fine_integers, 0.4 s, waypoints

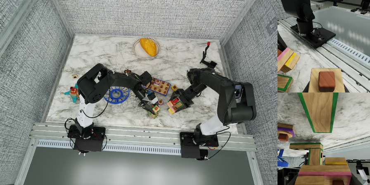R 158 -165 90, -36 59 -72, -84 -54 -3, 63. L 121 -66 92, -67 -68 -28, -71 70 -1, 31. Camera -173 11 865, 46 3 -89, 6 -100 0
15806,-16544,8951,-22994,12301,8976,6277,12140,-6564,9180,7232,-17436,5533,3126

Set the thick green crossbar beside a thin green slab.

15790,-16536,8957,-23002,12345,8919,2140,12203,-6685,9472,7038,-17431,5594,0
